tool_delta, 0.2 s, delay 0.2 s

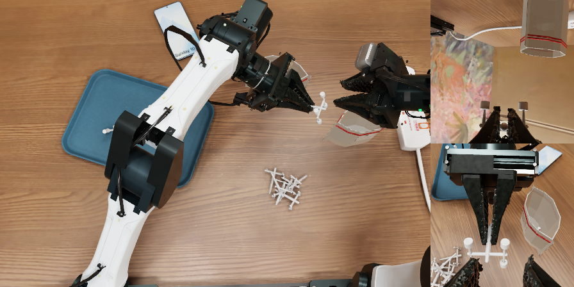R 229 657 315, -73 62 30, 39 1 92, 28. L 173 716 321, 84 41 -37, 39 3 92, 4. Camera 900, 0 95 32, 100 0 0

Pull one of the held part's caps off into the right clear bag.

R497503526500497501499 L501500500500500500496
